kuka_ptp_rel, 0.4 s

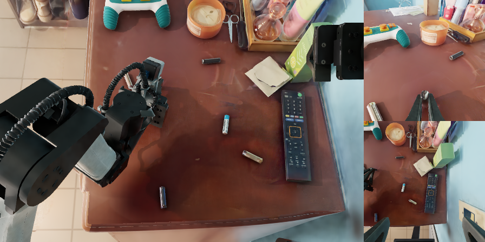R joints -13 78 98 -83 -5 -12, 280 -278 317, 47 -2 -88, 0 -100 2, 94. L joints -36 122 36 67 -11 -4, 394 -18 37, 86 -40 -32, -42 -91 1, 9. Camera 10 -6 732, 39 -8 -92, -4 -100 7

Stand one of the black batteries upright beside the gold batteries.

L: PTP_REL {A1 -0.07, A2 -0.11, A3 -0.15, A4 0.15, A5 -0.12, A6 -0.09}
L: GRIP(0.0)
